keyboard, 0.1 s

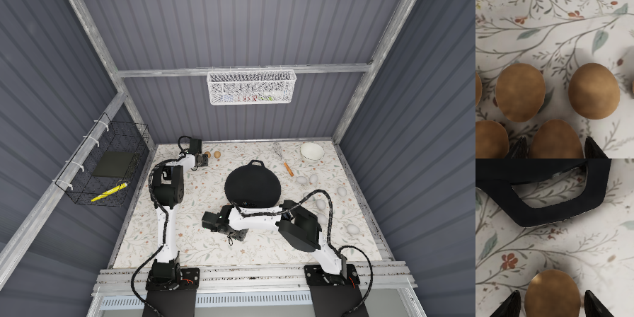R -12 867 314, 18 94 28, 87 -2 -49, 54. L -225 865 710, -1 80 60, 100 0 2, 50. Camera 890, -1 77 64, 100 2 0

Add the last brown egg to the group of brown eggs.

R> a2 r12 s4 q1 L> r9 s9 e1 x1
